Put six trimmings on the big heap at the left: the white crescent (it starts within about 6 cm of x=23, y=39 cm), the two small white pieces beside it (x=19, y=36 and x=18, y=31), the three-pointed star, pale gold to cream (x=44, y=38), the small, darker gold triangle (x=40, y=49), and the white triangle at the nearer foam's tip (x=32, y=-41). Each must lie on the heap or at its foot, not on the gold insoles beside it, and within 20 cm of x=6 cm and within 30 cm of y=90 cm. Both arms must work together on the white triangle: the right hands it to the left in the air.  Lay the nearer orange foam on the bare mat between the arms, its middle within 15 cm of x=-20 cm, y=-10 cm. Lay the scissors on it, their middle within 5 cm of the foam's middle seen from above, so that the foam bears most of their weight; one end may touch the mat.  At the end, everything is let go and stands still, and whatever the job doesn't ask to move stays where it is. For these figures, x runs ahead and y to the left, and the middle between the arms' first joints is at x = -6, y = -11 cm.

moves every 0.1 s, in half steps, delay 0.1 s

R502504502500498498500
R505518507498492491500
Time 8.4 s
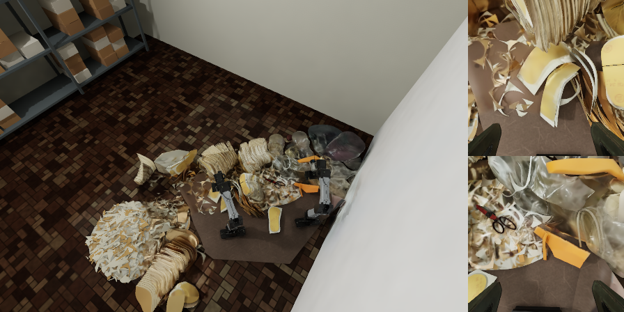C556 R647917487493589546599500516092 L466915464492587549599501515092

R511542514496482481500
R516564521492470470500
R522586523487458461500
R528602522485448452500
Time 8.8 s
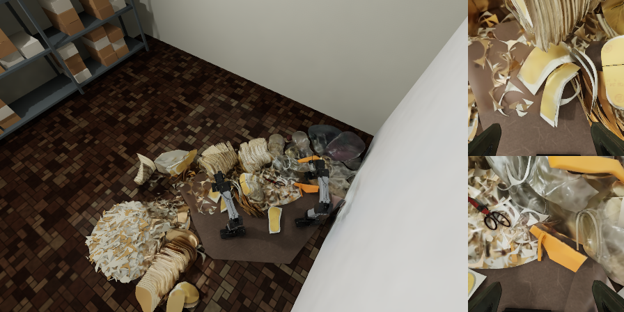C556 R648924489495590543597493525092 L466915464492587549599501515092

R532614514482440446500
R534622505477434440500
R536624495473428440500
R537622487471426439500
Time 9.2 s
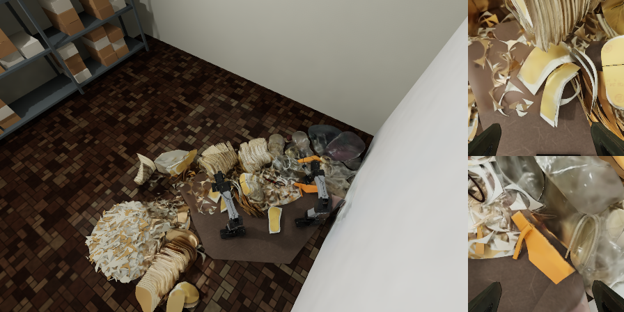C556 R650943493506593535581475553092 L466915464492587549599501515092

R537614479469426441500
R534604470468430445500
R533590468469436451500
R530574469472444458500
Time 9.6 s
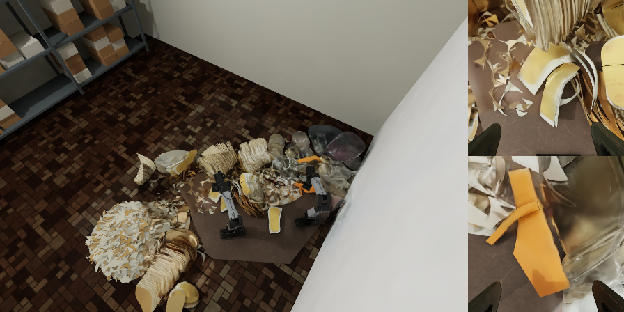C556 R653962490520595526549468581092 L466915464492587549599501515092

R525554474476454465500
R518534481483468474500
R512516490489480482500
R509506498496490489500
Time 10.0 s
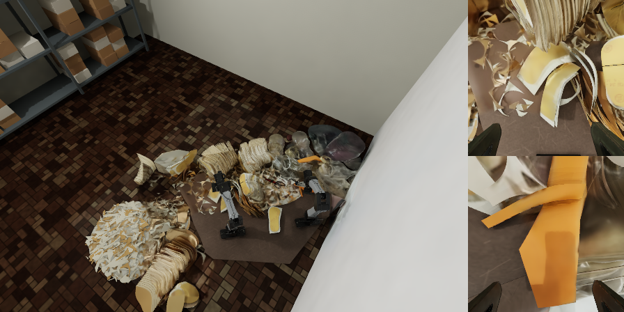C556 R655971486528594520526472593092 L466915464492587549599501515092

R506504501499494494500
R504504499499496494500
R504502499
R504502499
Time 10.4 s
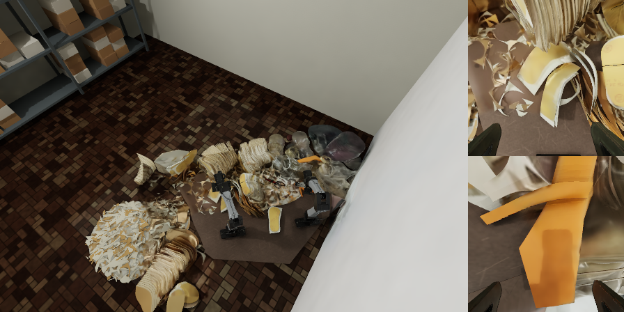C556 R655972486530593520523472593092 L466915464492587549599501515092

hold
hold
hold
hold
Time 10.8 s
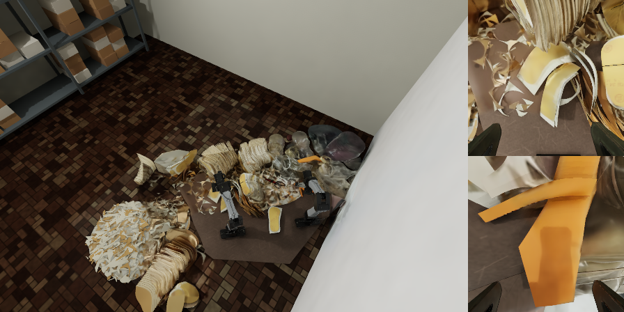C556 R656972486532593520521472594092 L466915464492587549599501515092

hold
R505506505499500504500
R513512509497500506500
R518518510495502507500
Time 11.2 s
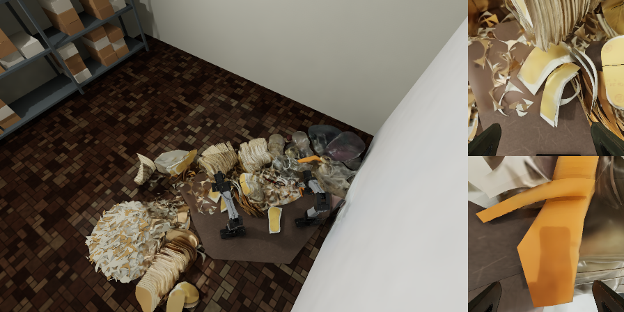C556 R656972487532592521521472594092 L466915464492587549599501515092

R520520512496502509500
R514516513498500508500
R506514511500500508500
R500510508500500508500
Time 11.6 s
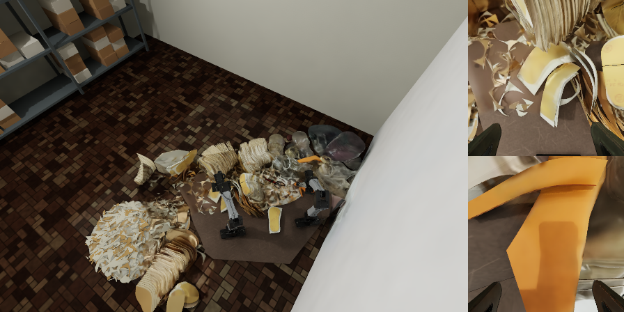C556 R660975488532593518521474594092 L466915464492587549599501515092

R499508504501500506500
R500508502501500506500
R500508500499500506500
R500508498499502506500
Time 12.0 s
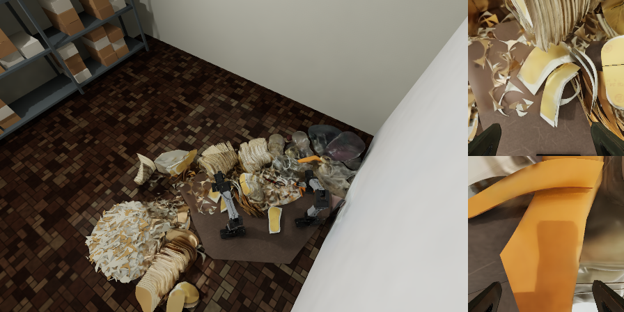C556 R660976489531593519521473594092 L466915464492587549599501515092

R498506498499502506500
R502514500499502506500
R504520503499502506500
R504522501498502508500
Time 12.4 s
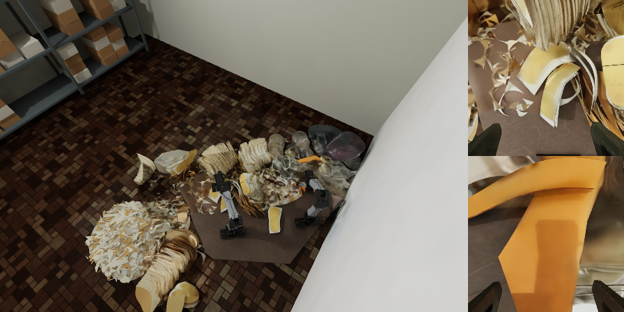C556 R660977490532593519520473594092 L466915464492587549599501515092

R504520499498502508500
R500512498499502506500
R498510498499502506500
R498506498499502506495
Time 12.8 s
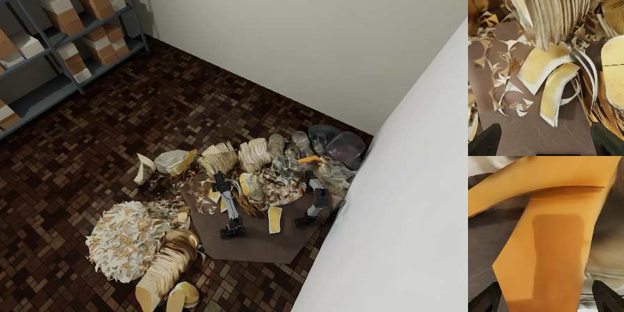C556 R661979490531593519521474594092 L466915464492587549599501515092

R498506498499500506495
R498504498499500506491
R498504500501502506491
R498504500501502506491
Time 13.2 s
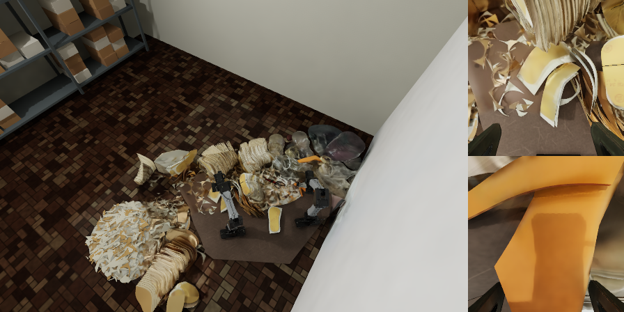C556 R661980490531593519521474594083 L466915464492587549599501515092

R498502500499500504491
R498502500500500502491
R498500500500500502491
R500500500500500500491
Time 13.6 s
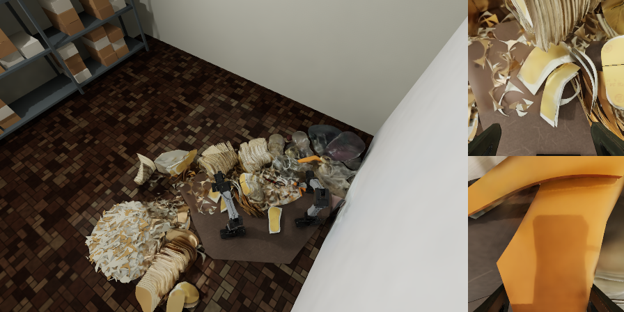C556 R661980489529594518522475594073 L466915464492587549599501515092

R500500500500500500491
R502500500500500500495
R502498500500500500495
R498490500500500500495
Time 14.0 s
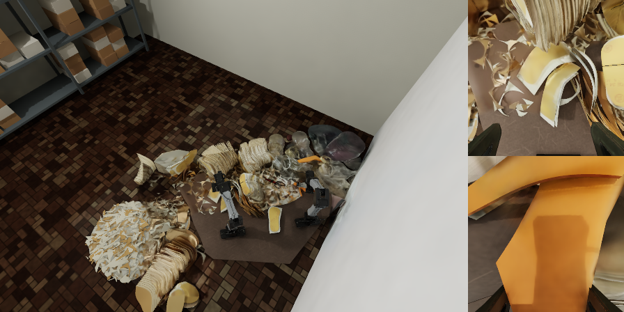C556 R661980489529594518522475594070 L466915464492587549599501515092

R494480497500500500506
R489466496
R485452501
R484436507509502498500
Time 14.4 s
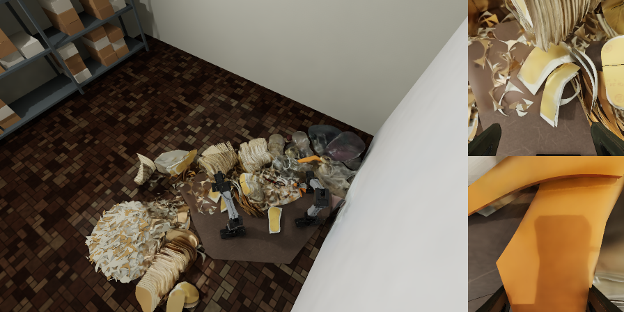C556 R661980488528595515522478595070 L466915464492587549599501515092

R481430504511502498500
R487442516515502499500
R494454521515502499500
R497468518513502498500
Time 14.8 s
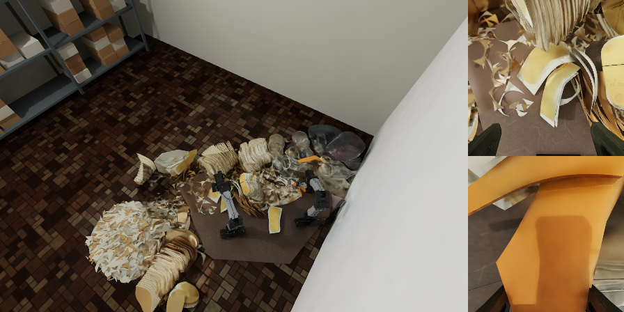C556 R658975486528595514522479595070 L466915464492587549599501515092

R495472515511502498500
R495472515511502498500
R495472513509502498500
R499476514509502498500
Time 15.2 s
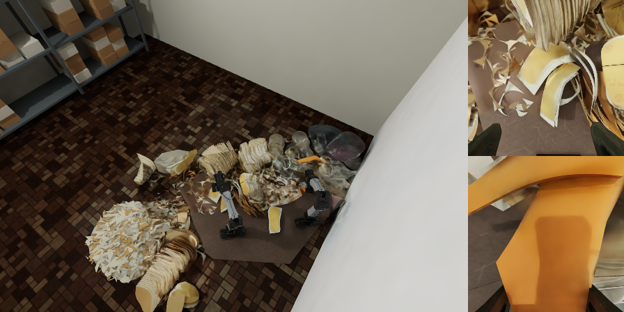C556 R658973487528595516522478595070 L466915464492587549599501515092

R502484509507502497500
R502492502
R502496500
hold
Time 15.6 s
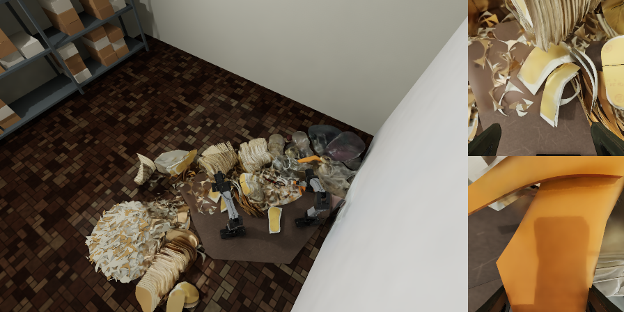C556 R658971488528594518523475594070 L466915464492587549599501515092

hold
hold
hold
hold
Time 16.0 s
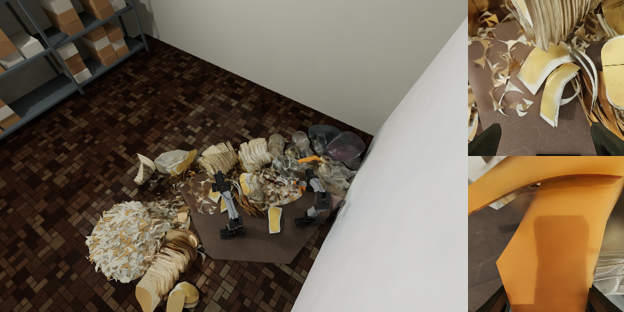C556 R658970488529594518523474594070 L466915464492587549599501515092

R473494493501496504500
R448488486503492507500
R428482484506492511500
R422484481506494513500
R419488478503496515500
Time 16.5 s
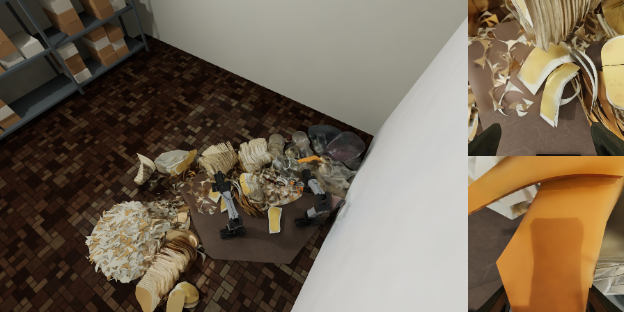C556 R650967486527594521518473595070 L466915464492587549599501515092

R419488476503498517500
R417488476503498517500
R417488476504498519500
R418492470502498519500
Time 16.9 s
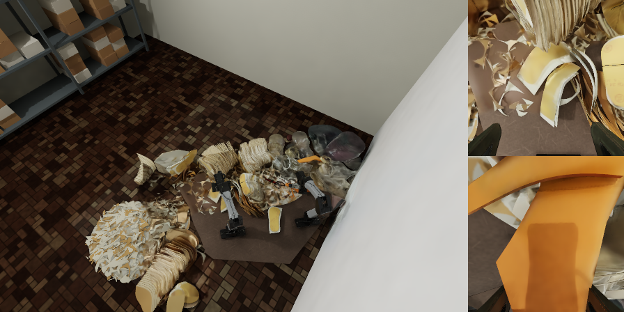C556 R637965482522595524513473595070 L466915464492587549599501515092

R419494466500500518500
R420496460499500518500
R421498458499500518500
R424500452499500518500
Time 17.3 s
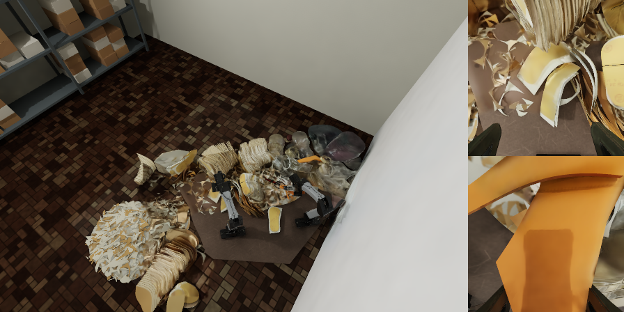C556 R624963476515595526510473596070 L466915464492587549599501515092

R426504449497500518500
R429506445495502517500
R431510444493502515500
R434512442491502515500
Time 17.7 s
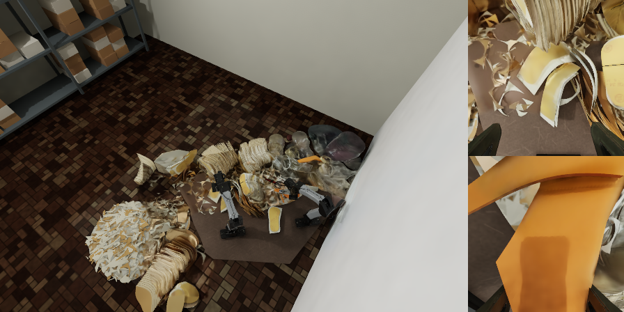C556 R612963469508596527507472596070 L466915464492587549599501515092

R434512440489502512500
R437512439489502512500
R435514438488502512500
R437516437488502510500
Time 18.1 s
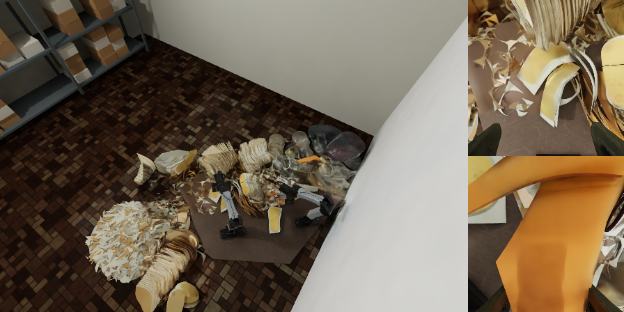C556 R601963459502597526504474596070 L466915464492587549599501515092

R440516433486502508500
R444516430486502508500
R449516427486502508500
R456518424487502506500
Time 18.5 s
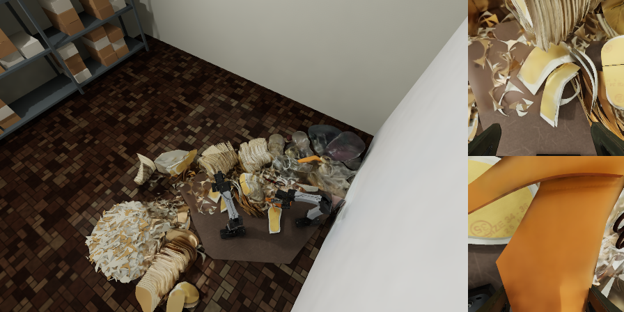C556 R593964451498597524501476597070 L466915464492587549599501515092

R460520421485502505500
R465520420485502503500
R469520417485502503500
R474520415487500504500
